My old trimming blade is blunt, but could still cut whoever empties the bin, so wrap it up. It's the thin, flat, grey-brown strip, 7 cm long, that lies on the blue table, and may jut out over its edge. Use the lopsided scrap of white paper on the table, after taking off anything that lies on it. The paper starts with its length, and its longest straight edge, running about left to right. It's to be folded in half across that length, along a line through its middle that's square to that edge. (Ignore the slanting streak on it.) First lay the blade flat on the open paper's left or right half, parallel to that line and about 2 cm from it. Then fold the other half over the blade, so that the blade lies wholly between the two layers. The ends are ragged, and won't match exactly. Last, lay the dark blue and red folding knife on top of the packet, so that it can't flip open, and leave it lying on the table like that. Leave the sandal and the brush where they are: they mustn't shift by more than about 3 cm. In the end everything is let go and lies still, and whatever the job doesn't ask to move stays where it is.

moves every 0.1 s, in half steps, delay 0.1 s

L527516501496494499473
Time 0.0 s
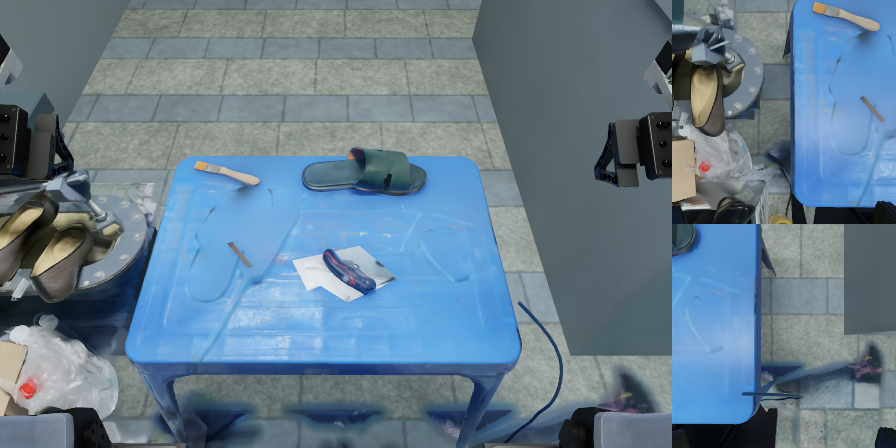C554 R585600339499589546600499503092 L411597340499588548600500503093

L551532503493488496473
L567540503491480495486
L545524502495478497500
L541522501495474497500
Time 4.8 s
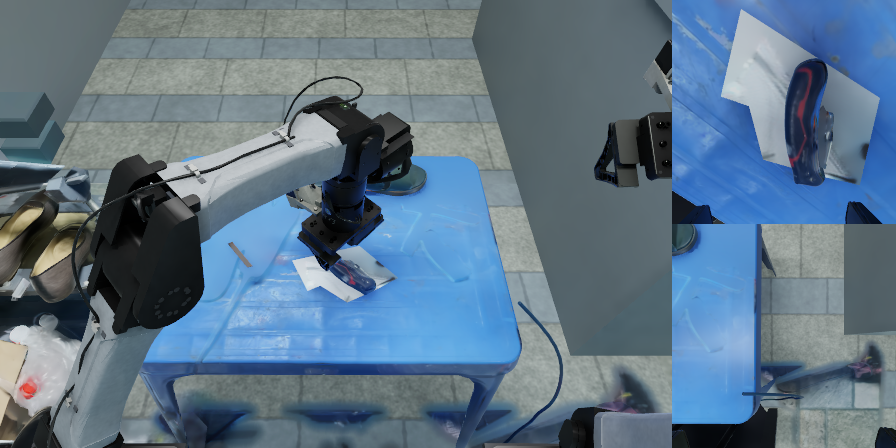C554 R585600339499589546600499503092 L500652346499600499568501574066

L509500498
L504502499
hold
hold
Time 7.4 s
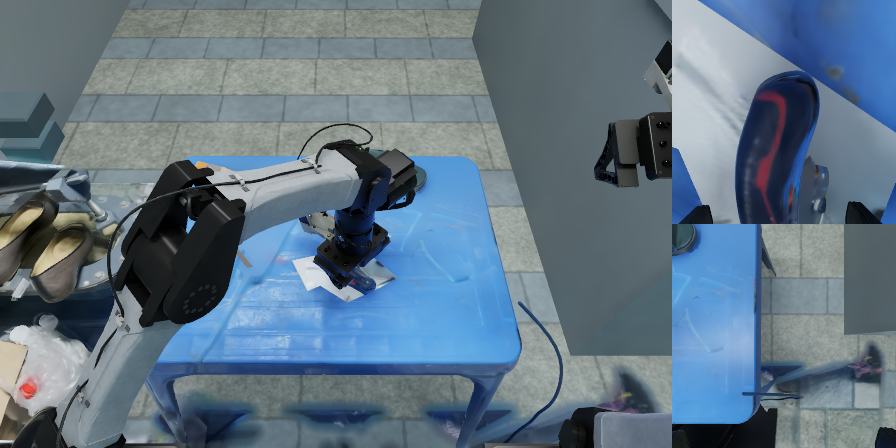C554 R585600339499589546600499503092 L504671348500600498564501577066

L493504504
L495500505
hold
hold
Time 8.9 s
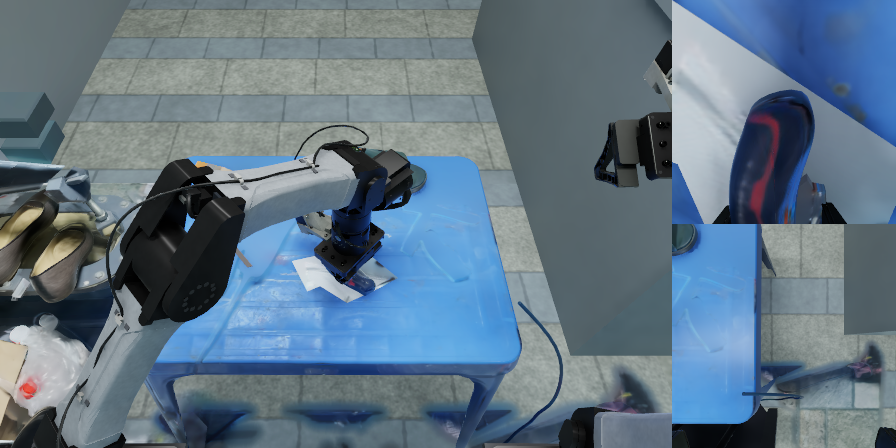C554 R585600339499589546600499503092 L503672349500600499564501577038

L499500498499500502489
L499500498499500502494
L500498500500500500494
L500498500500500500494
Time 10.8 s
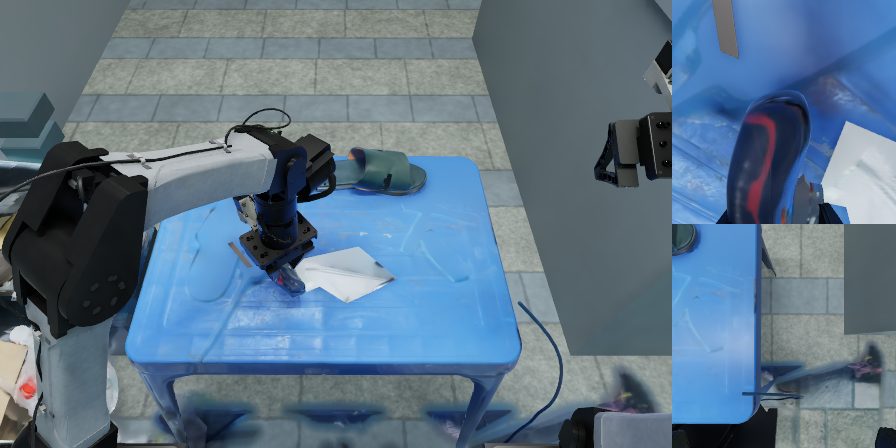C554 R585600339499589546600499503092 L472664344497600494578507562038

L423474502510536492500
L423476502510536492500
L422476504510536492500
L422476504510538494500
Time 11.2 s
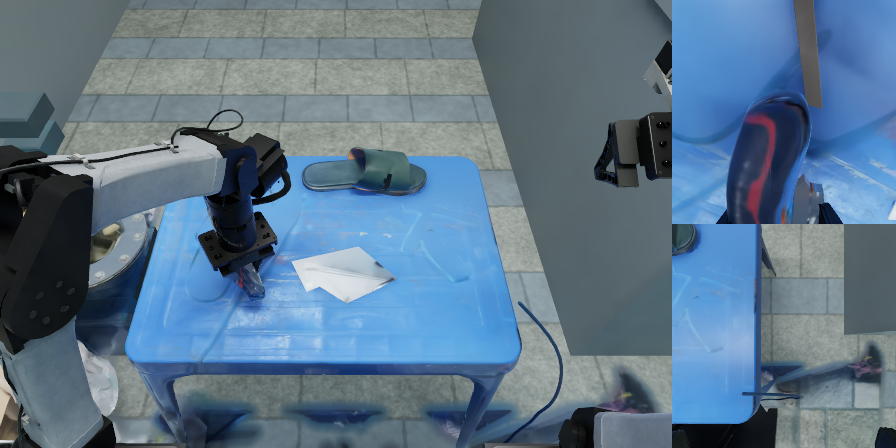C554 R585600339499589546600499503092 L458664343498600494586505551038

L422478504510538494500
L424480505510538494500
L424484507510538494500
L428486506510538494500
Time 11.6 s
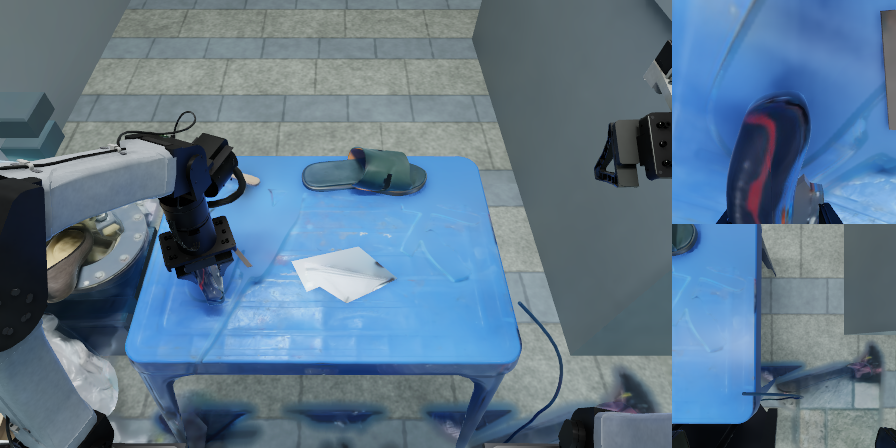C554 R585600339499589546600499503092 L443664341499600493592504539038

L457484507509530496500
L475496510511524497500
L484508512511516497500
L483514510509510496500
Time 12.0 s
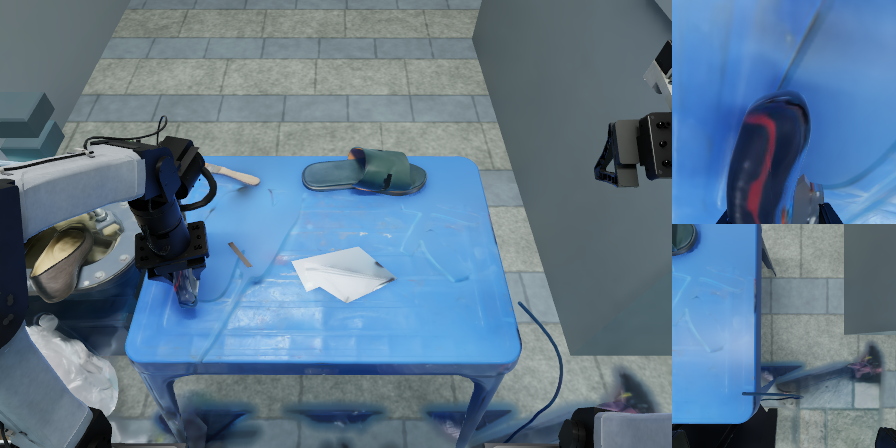C554 R585600339499589546600499503092 L437666341499600494596503529038

L485512509509506498500
L491504510507506498500
L495504509507504498500
L499506512507504498500
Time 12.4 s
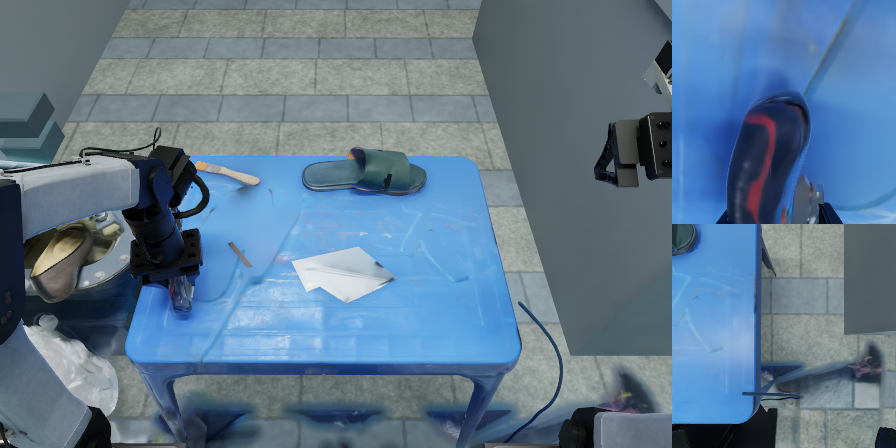C554 R585600339499589546600499503092 L434669341499600495596502527038

L500510508505504497500
L500510508
L502514509
L502514509
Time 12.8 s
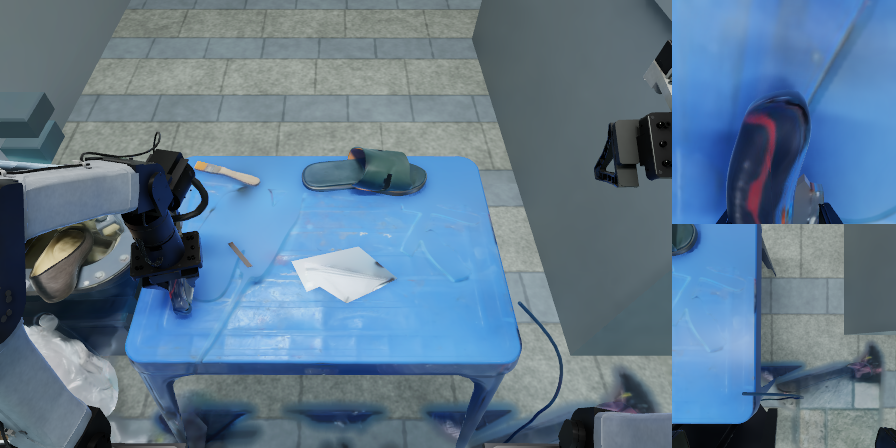C554 R585600339499589546600499503092 L434671341499600496596502527038

L502508507
L502500507
L502498507
L502498509
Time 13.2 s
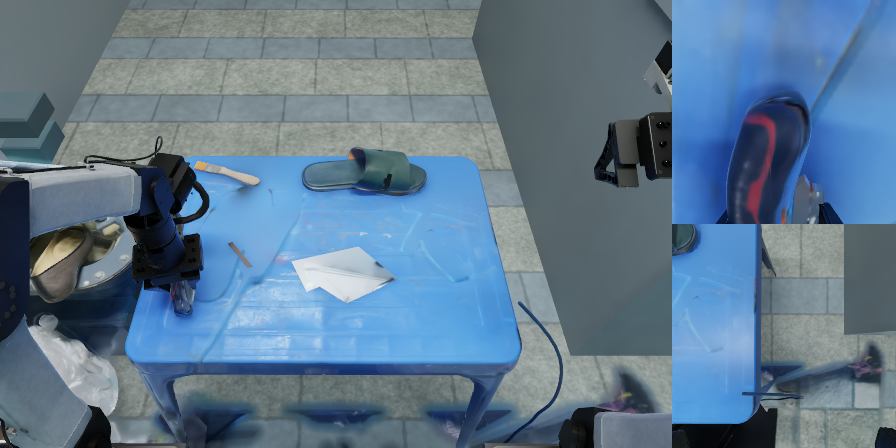C554 R585600339499589546600499503092 L434672341499600496596502526038

L502498507
L502498507
L502498507
L503498505
L503498503
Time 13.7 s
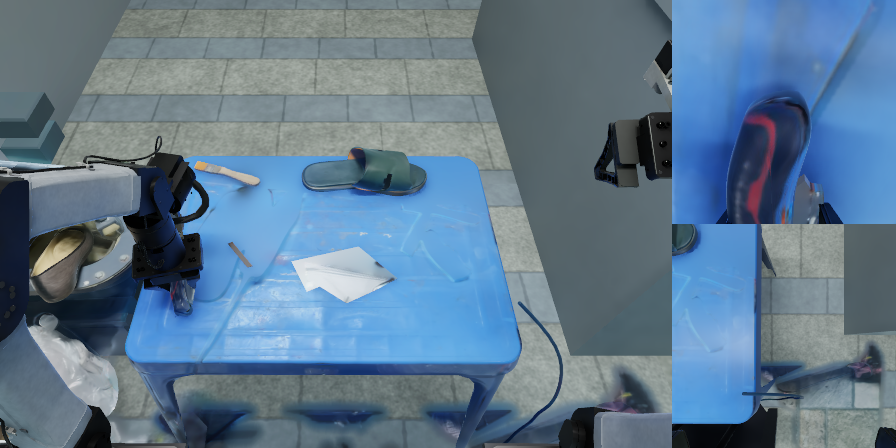C554 R585600339499589546600499503092 L434673342500600497597501526038

L503498503
L503498503
L503498503
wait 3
L501500502502500501518
L501500502502500501518
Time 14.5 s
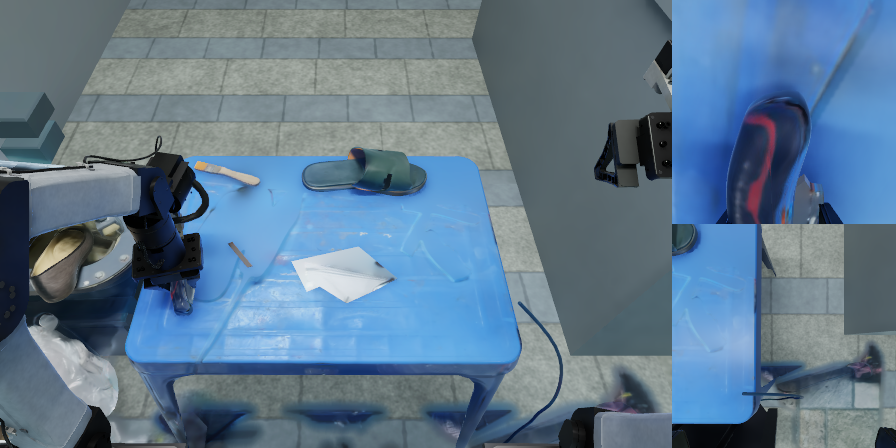C554 R585600339499589546600499503092 L434673342500600498597501526043

L500500500500500500512
hold
L502462501
L504424501
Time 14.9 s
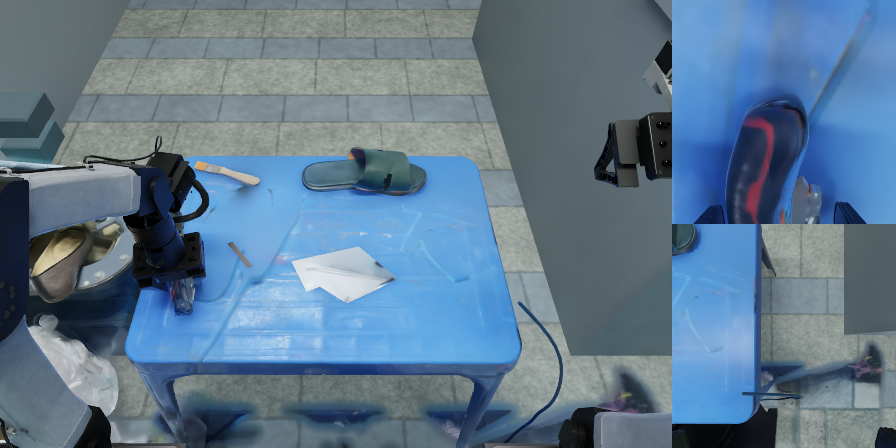C554 R585600339499589546600499503092 L434672341499600496597502526055

L522416527506488500500
L541426556515476498500
L559458559511464499500
L569482553504458501500
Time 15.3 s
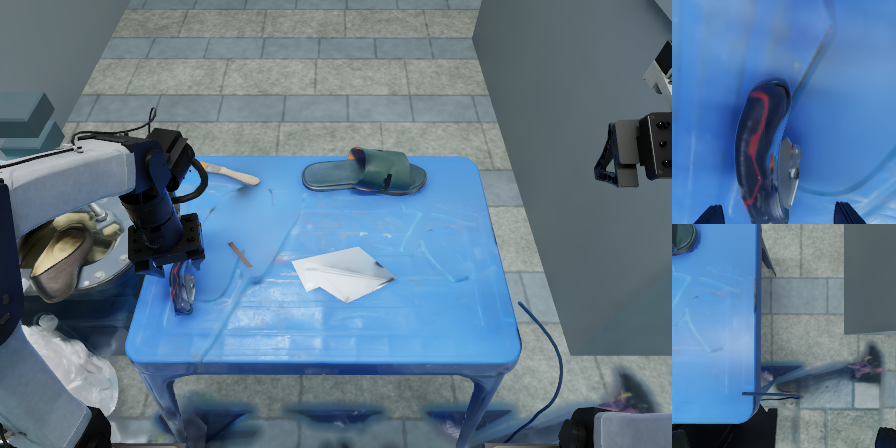C554 R585600339499589546600499503092 L438661346500600499594500533055

L570500550500454500500
L559502543498456499500
L550498536500460500500
L535496524500472500500
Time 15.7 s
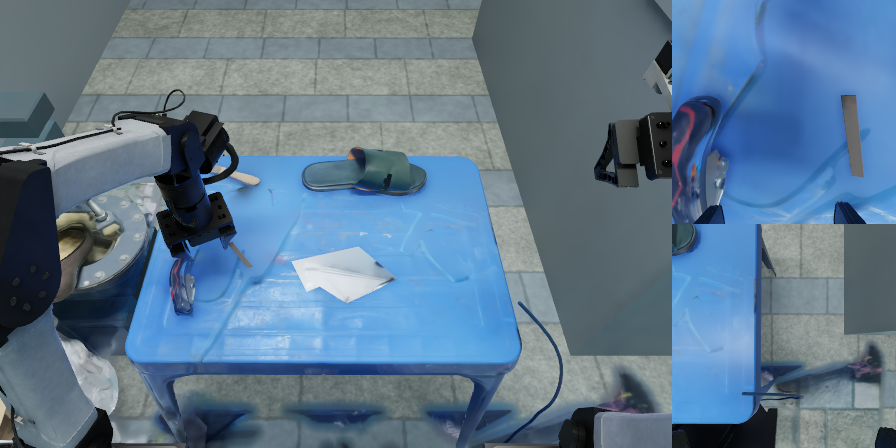C554 R585600339499589546600499503092 L447662354500600499586501551055

L532498519500478500500
L530498518498480499500
L532498519500482500500
L529498516500486500500
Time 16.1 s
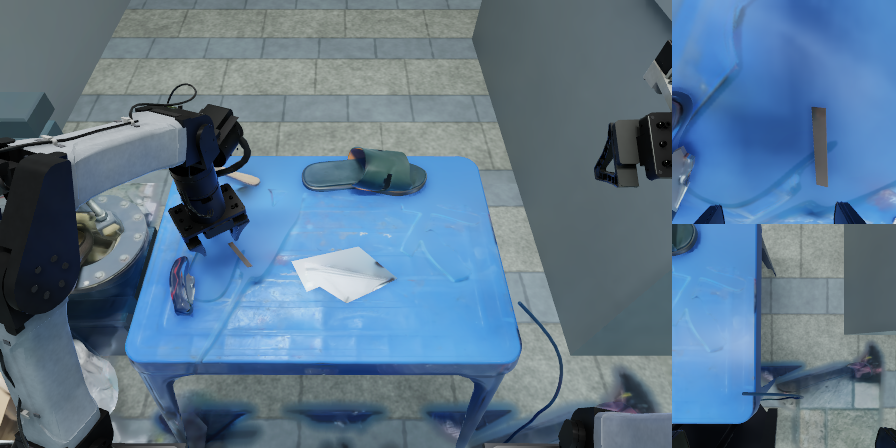C554 R585600339499589546600499503092 L450662357500600499581500559055

L527498514500488500500
L526498513498488499500
L526500513498488499500
L526500513500488500500
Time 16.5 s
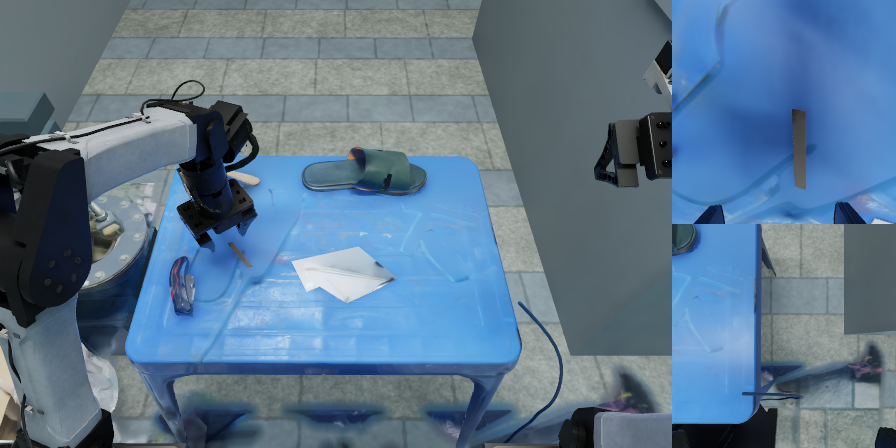C554 R585600339499589546600499503092 L452662359500600499577500564055

L523498508500492500500
L517498505
L514498504
L512500503
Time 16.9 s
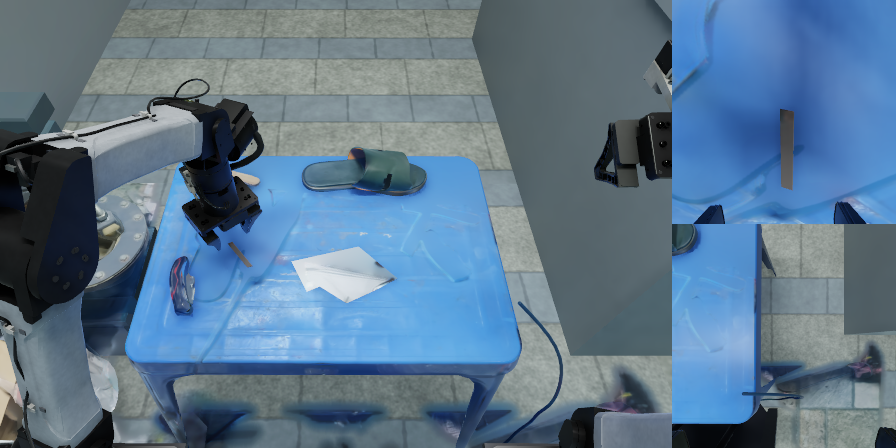C554 R585600339499589546600499503092 L454662359501600499575500567055

L512500501
L512500501
L510498503
L506498502
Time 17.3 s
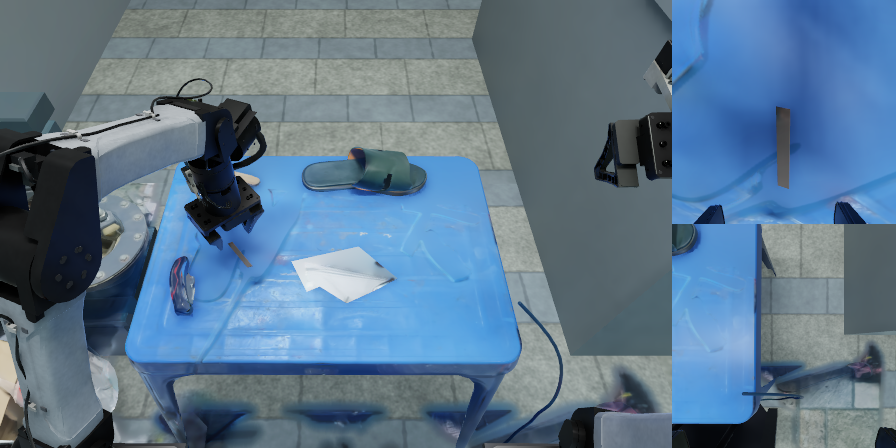C554 R585600339499589546600499503092 L455662360500600499575500567055

hold
hold
hold
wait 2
L498522499500500500477
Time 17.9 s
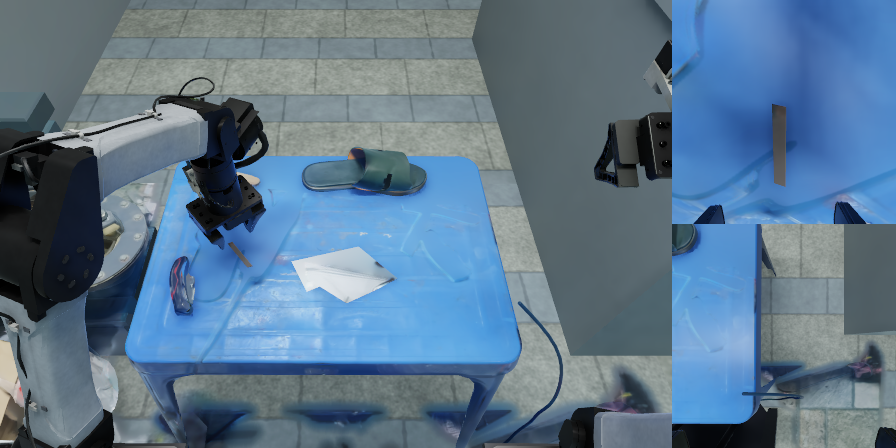C554 R585600339499589546600499503092 L455662360501600499574500567055

L496538499500500500477
L491550494498500501488
L488546482493500502500
L486544482493500502500
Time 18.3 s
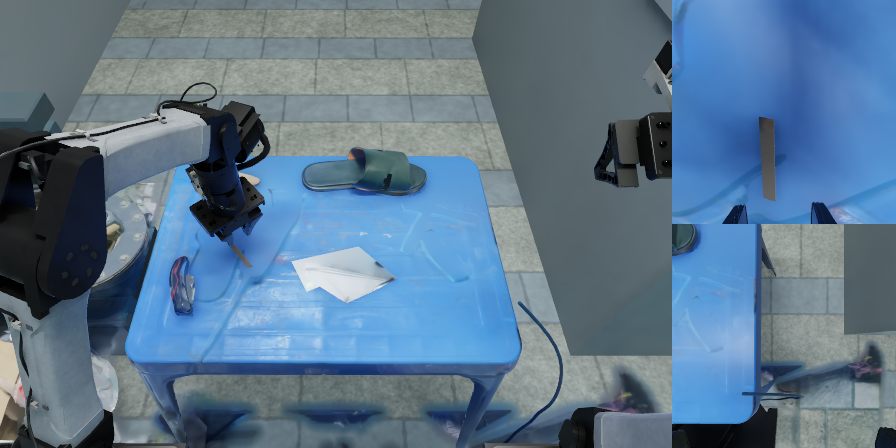C554 R585600339499589546600499503092 L456666361501600500574499567033

L488540484
L488540484
L486538482493500502500
L486536484493500502500
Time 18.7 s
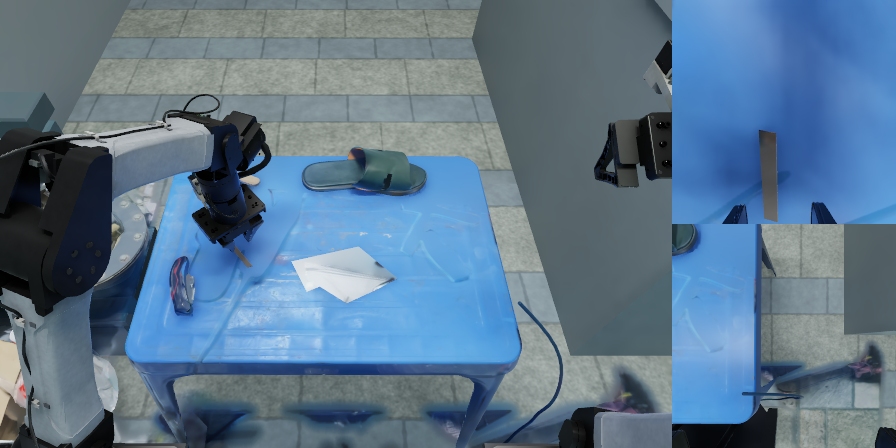C554 R585600339499589546600499503092 L456669361501600500574499567033

L488536484
L488536484
L486532484
L486526484
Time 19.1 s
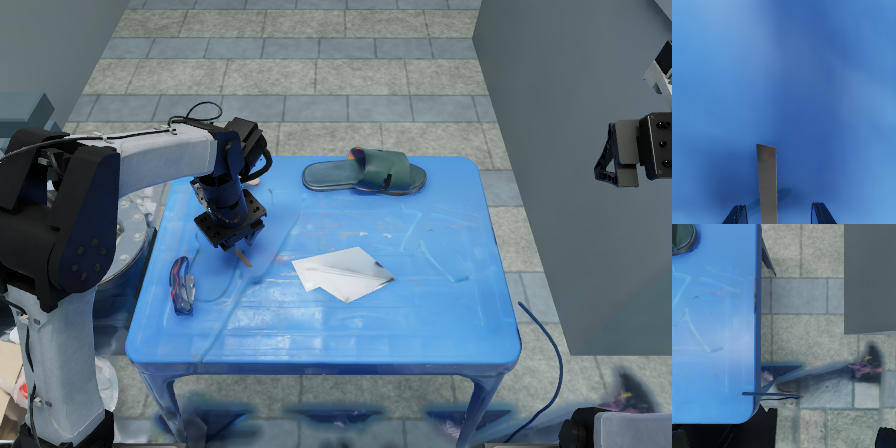C554 R585600339499589546600499503092 L456672361501600500574499567033

L488522484
L488518484
L488518484
L488518484
L488518484
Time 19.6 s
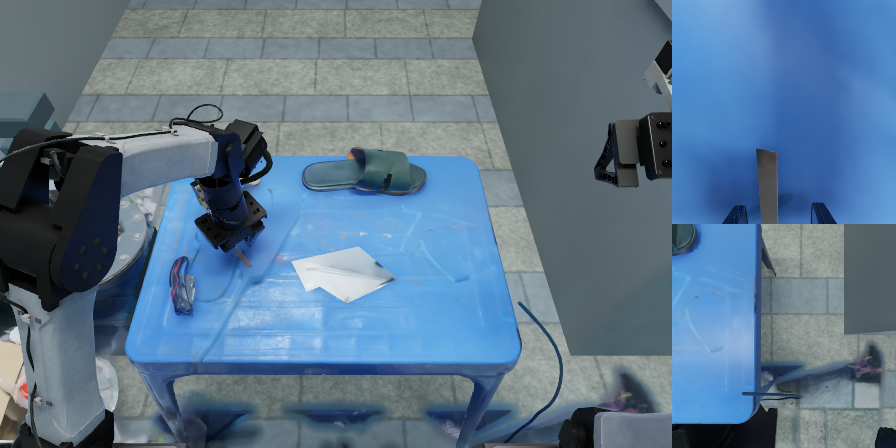C554 R585600339499589546600499503092 L455673360501600500574500567033

L489514487
L493508494
L495506495
L495506495
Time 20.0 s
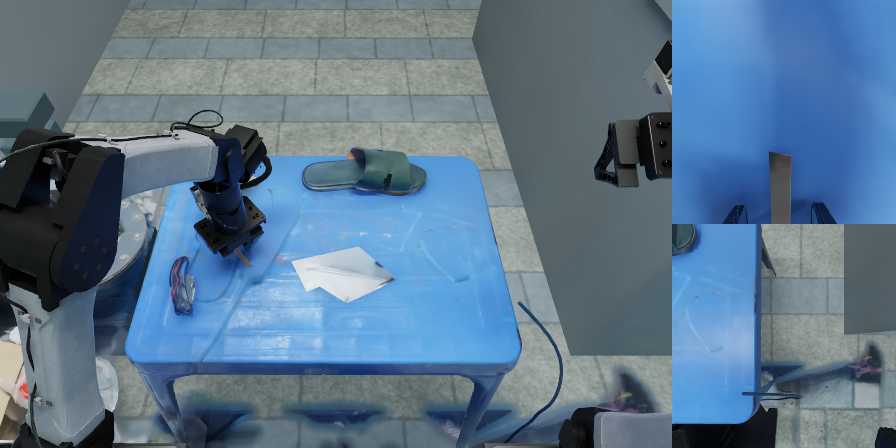C554 R585600339499589546600499503092 L455674359500600498575501567033

L495506495500500500475
L495506495500500500475
L492504492497500503488
L493504494
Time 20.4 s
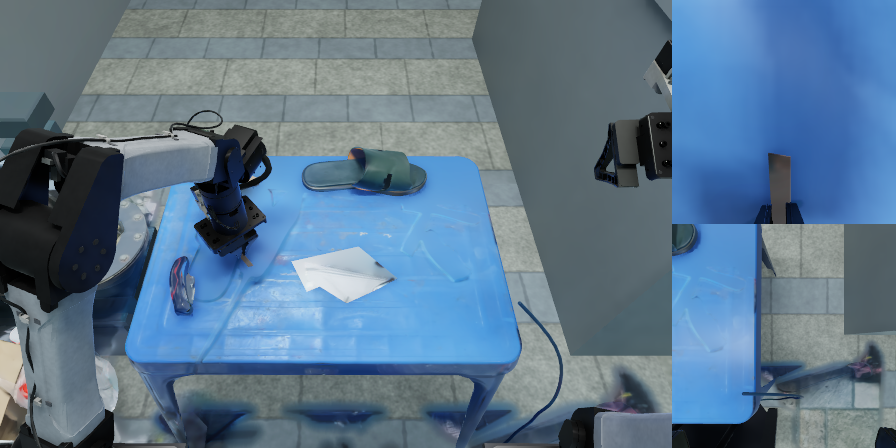C554 R585600339499589546600499503092 L455674360501600499575500566009

L493504494
L495504497
L495504497
L495504497
L495504497
L495504497
L495504497
L495504497
L495504497
L495504497
L497464495
L501424496
L533416500502508501500
L570416525516516494500
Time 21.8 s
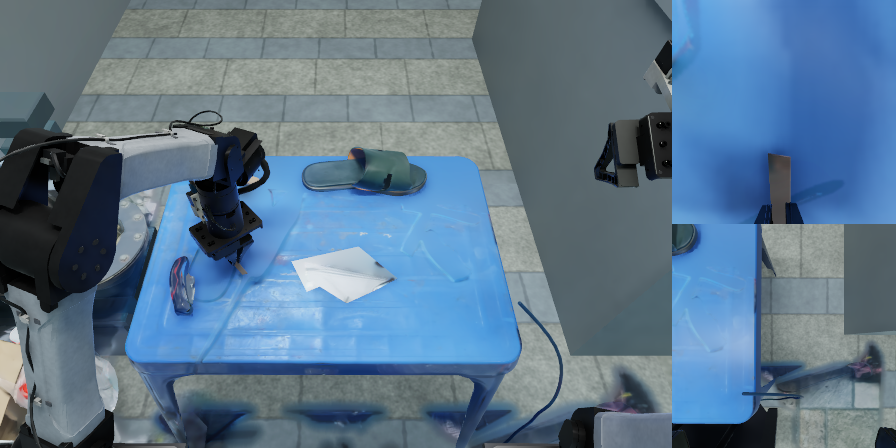C554 R585600339499589546600499503092 L454671355498600491575508566008

L574430524519516493500
L581444513514518493500
L584454510512518495500
L593462508510520494500
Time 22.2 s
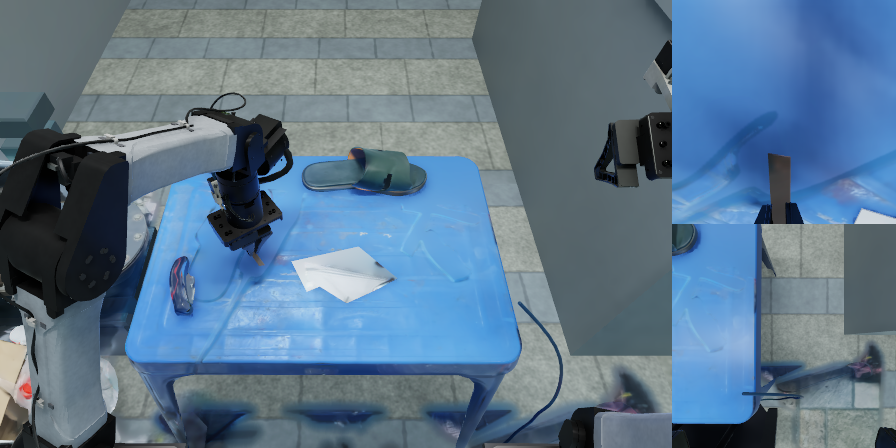C554 R585600339499589546600499503092 L466664356499600495582503557008

L596474503507520498500
L595480500505520497500
L595478502507520498500
L596474503507520496500
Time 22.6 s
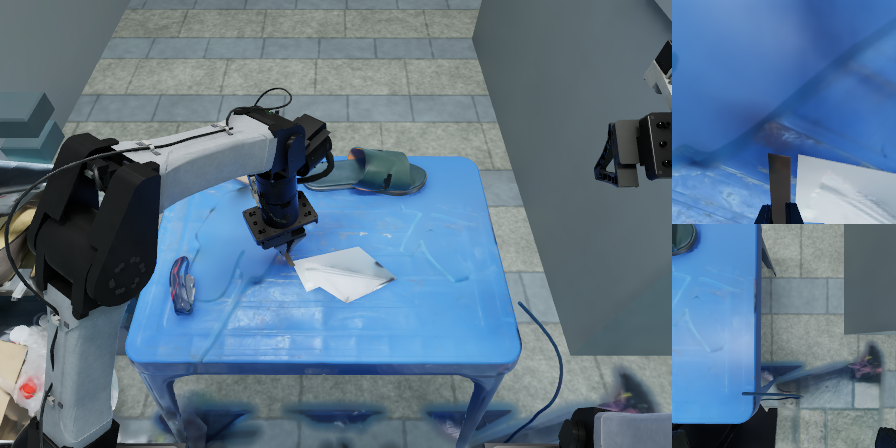C554 R585600339499589546600499503092 L480664354498600496589503546008

L595474502507520496500
L589478501505518495500
L565480503505512497500
L557480503505510497500
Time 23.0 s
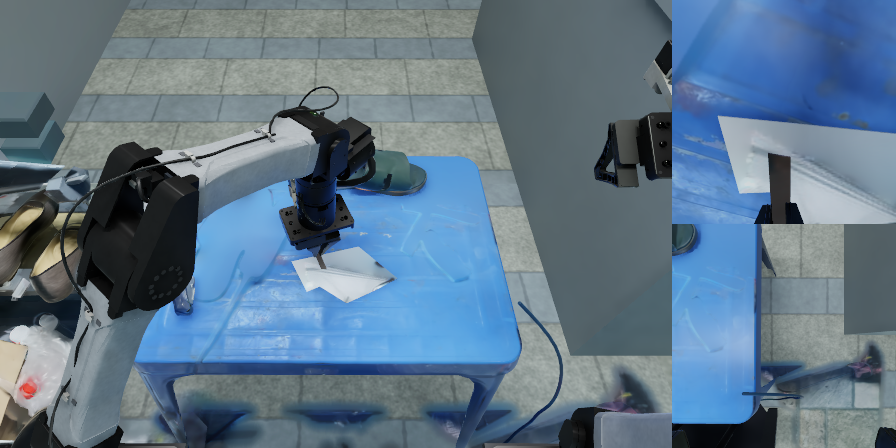C554 R585600339499589546600499503092 L493663352498600496593503537008

L553478504505510495500
L555478504507510496500
L549480503505510495500
L543482503505510497500
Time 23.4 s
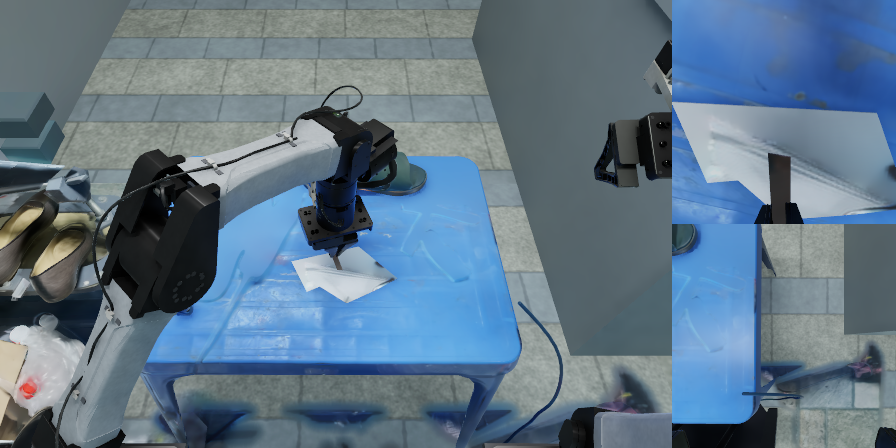C554 R585600339499589546600499503092 L499662352498600496595503532008

L536482503505508497500
L534480505505508495500
L532480502505508495500
L532480502505508495500
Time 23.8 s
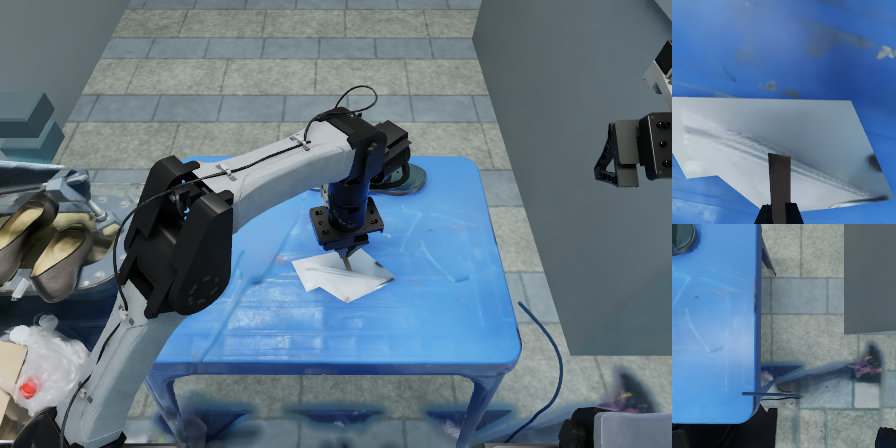C554 R585600339499589546600499503092 L503662352498600496596503530008

L531482502505506497500
L526482503505506497500
L520484503505504497500
L515482504505502495500
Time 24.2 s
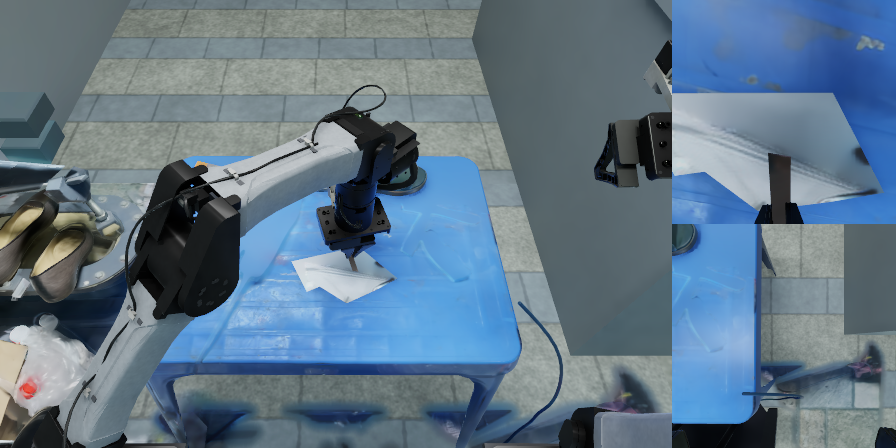C554 R585600339499589546600499503092 L505662351498600496596503528008

L515482504505502497500
L515482504505502497500
L515482504505502497500
L512486503
L506492502
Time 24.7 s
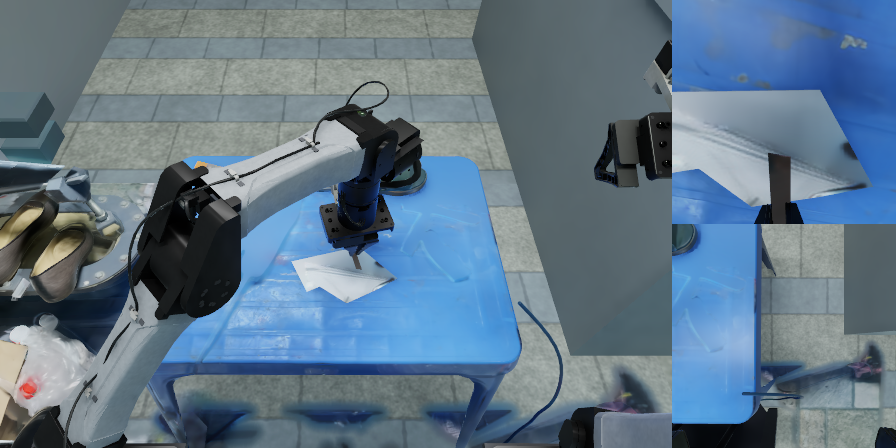C554 R585600339499589546600499503092 L506660352500600498596501527008

L501496502
hold
hold
hold
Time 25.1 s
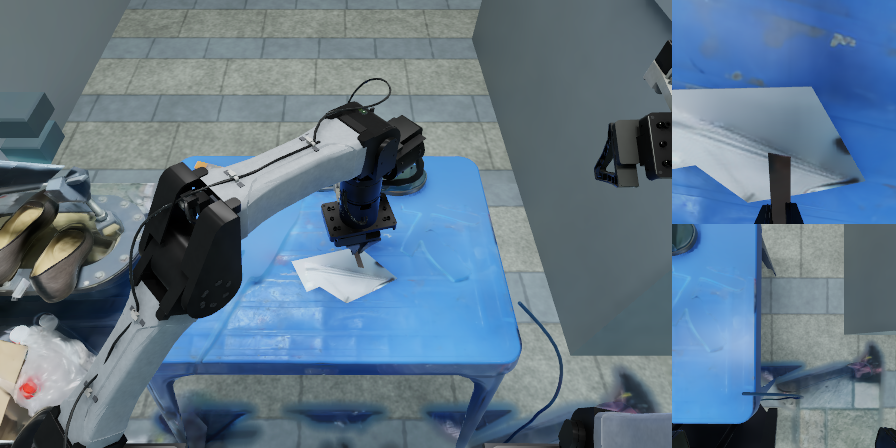C554 R585600339499589546600499503092 L507660352500600498596501527008

hold
hold
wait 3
L500522500
L501540502
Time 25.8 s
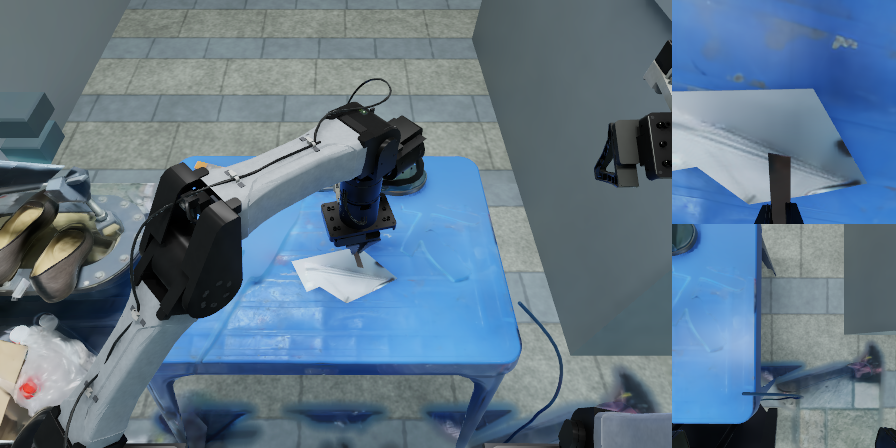C554 R585600339499589546600499503092 L507660352499600499596501527008

L498552499
L492546492495500503500
L490544491495500505500
L490540491
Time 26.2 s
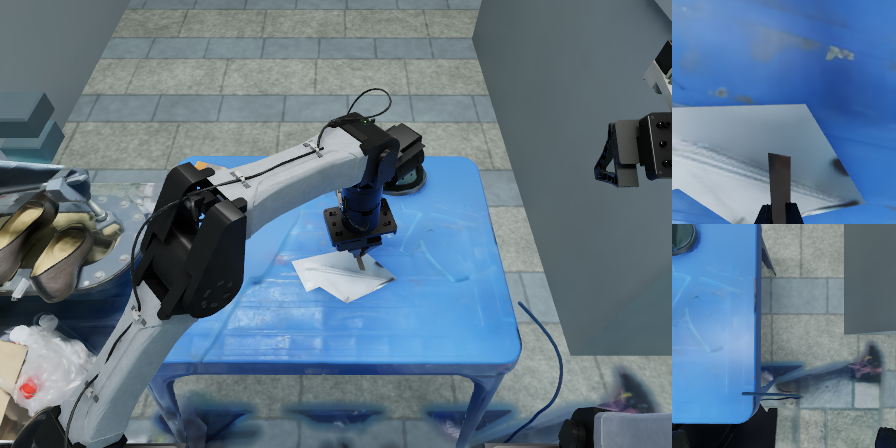C554 R585600339499589546600499503092 L508665353501600500596500527008

L491542494
L490542491
L490534491
L490530491
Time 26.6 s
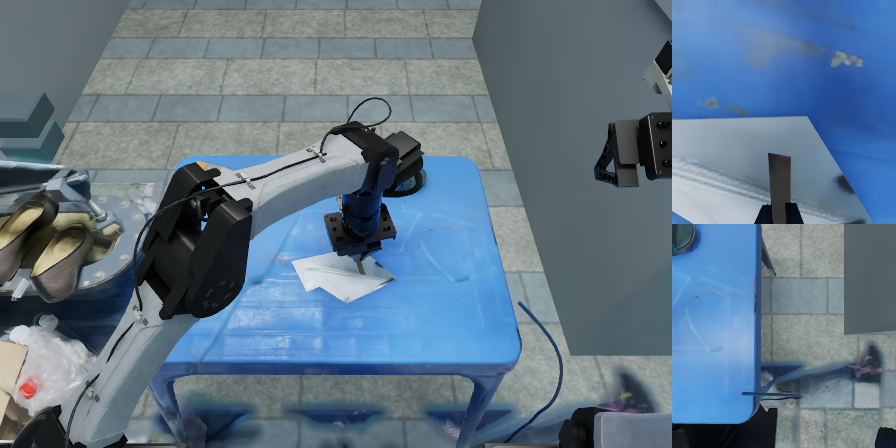C554 R585600339499589546600499503092 L508668353500600499596500527008

L490530491
L490534491
L488536491
L490528491
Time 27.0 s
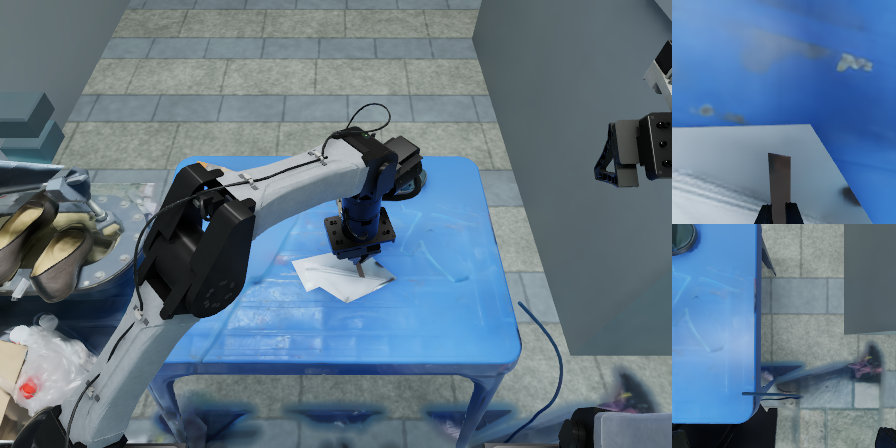C554 R585600339499589546600499503092 L508670353501600500596500527008

L490524491
L490520491
L490518491
L490518491
L490520491
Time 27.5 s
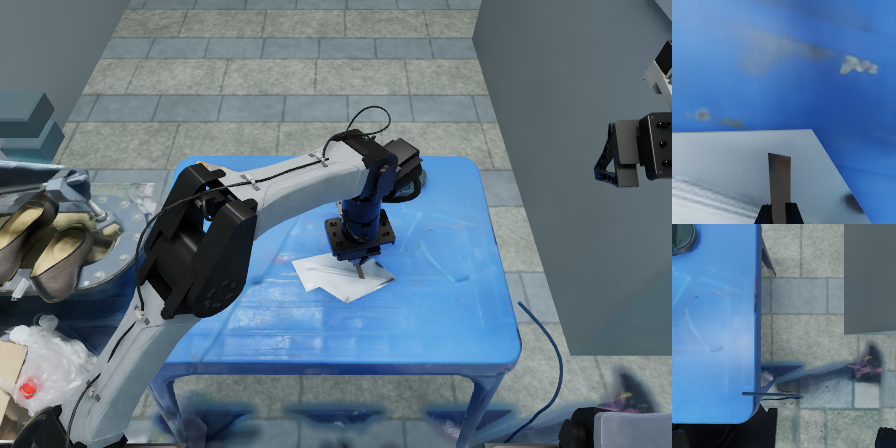C554 R585600339499589546600499503092 L508672353500600499596500527008

L491514494
L495508497
hold
hold
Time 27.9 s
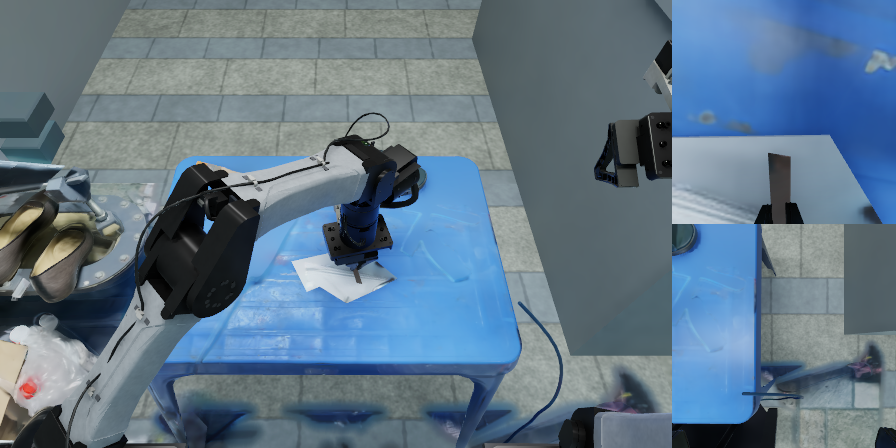C554 R585600339499589546600499503092 L507673352499600498596502527008

hold
R475516502498496499460 L498500499500500500524
R448532501496494499460 L498500499500500500524
R430544500496492499460 L500500500499500498515
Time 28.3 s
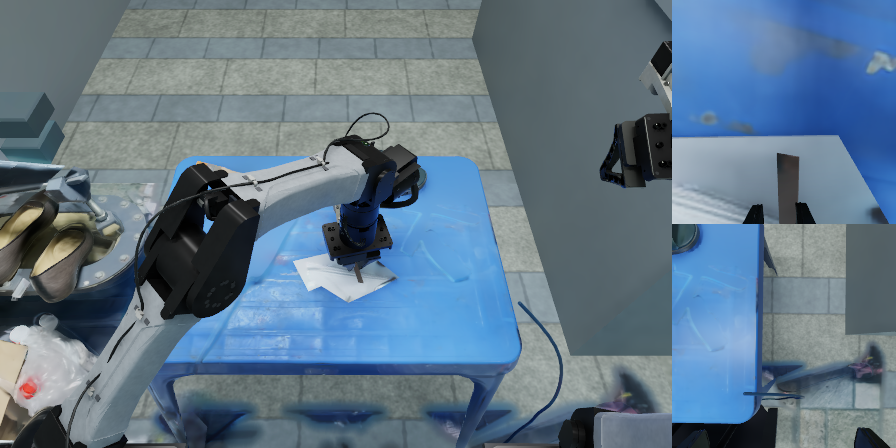C554 R581602339497590544600500507053 L506673352498600498596502527030

R455526496498500499479
R458522495501502498490 L501480498
R449528497501502498500 L499458498
R433538495499498498500 L497440497
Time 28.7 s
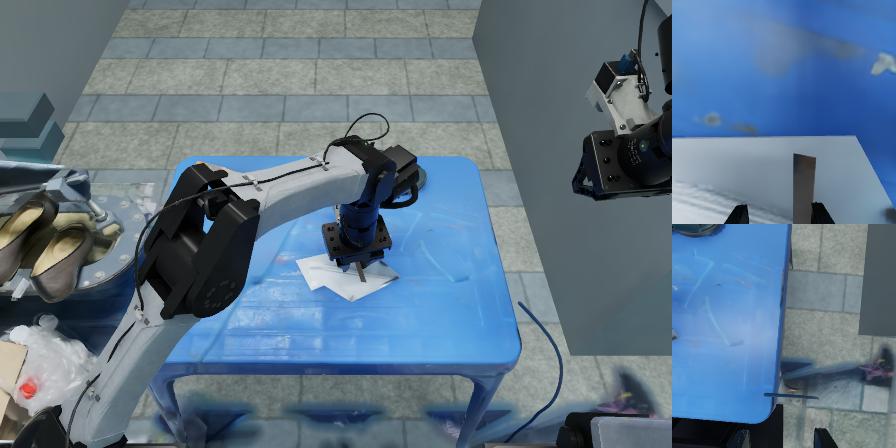C554 R571608339495590542599500513033 L506673352498600498596503527032

R460526496 L500440500
R461526498499504498500 L489436503510500492500
R451528499501502498500 L470430502517500490500
R434540499499498498500 L446426494519500493500
